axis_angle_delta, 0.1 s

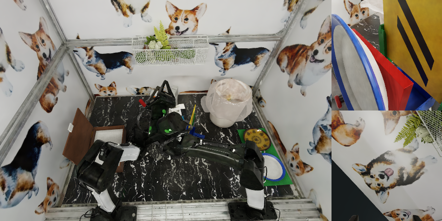R 340 74 462, 97 -11 21, 23 60 -77, 45. L 364 38 143, 54 -80 -27, -83 -56 -3, 4. Camera -128 69 894, 63 -1 -77, -3 -100 -1

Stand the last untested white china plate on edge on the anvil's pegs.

right position: 0.0 0.0 0.0; gripper: 4.5
left position: -0.5 0.3 -1.1; rotation: 0.81 0.59 0.03 1.0; gripper: 0.0
